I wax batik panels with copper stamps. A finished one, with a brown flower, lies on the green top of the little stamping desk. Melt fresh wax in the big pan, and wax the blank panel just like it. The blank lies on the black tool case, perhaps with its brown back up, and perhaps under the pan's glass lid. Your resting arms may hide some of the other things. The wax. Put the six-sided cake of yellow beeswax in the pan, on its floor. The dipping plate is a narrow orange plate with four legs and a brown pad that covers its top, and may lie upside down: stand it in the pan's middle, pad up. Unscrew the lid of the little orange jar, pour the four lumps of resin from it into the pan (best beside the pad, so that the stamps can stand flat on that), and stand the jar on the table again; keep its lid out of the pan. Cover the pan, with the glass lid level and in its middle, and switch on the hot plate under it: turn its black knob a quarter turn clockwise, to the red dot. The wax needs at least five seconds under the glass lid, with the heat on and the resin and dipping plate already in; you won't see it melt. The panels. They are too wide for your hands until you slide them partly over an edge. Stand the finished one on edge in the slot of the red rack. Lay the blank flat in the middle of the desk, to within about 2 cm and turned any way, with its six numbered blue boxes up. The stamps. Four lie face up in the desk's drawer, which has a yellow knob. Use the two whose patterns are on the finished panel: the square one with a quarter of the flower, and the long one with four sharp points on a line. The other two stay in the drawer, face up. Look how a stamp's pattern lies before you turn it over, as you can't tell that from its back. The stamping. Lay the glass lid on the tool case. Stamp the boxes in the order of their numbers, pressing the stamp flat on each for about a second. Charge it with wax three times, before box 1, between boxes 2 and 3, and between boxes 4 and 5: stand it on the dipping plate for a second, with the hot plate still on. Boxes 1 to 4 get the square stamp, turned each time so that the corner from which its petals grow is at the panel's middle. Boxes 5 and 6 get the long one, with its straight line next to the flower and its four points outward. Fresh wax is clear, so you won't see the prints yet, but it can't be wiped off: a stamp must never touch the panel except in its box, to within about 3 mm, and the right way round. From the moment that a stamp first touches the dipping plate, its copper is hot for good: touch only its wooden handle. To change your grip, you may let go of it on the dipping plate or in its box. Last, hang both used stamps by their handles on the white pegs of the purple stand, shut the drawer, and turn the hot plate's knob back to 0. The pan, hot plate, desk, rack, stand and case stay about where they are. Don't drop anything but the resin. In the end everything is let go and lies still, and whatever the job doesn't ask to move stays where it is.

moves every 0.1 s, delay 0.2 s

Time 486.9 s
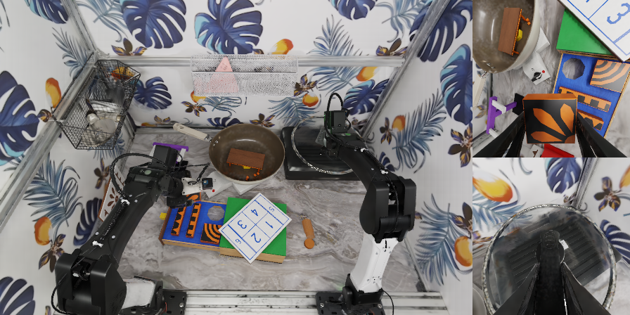C551 R594679417534564569588505453032 L463681358533587537510536407064

R508508496497504498490
R508507496497504499490
R507506496498504499490
R506504496498503499490
R504502496
R502502496
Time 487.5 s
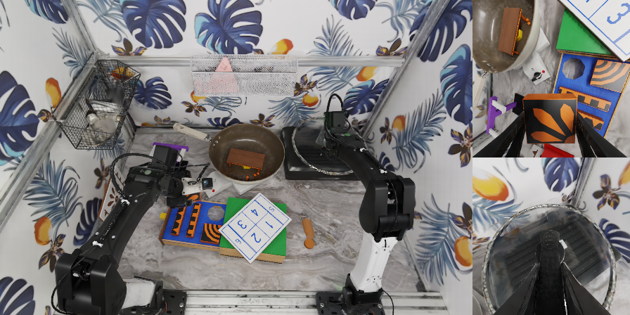C551 R595680417536564568587504451032 L463681358534587537510536407064

R500502496
R499502497
R499501498
hold
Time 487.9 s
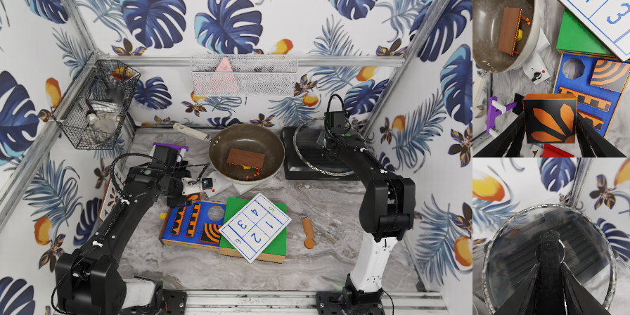C551 R596680417537565567586503449032 L463681358533587537510536407064

hold
hold
hold
R499504498499500500490
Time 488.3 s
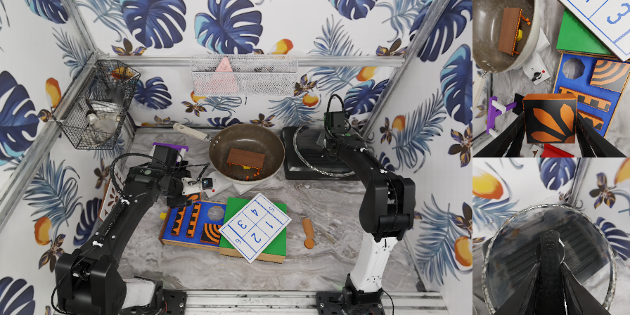C551 R596681416537565566586502449032 L463681358533587537510536407064

R498509497498500500490
R498509497
R498512498497500499490
R499512499
R500510500
R500513500497500499490
R500514501497500499490
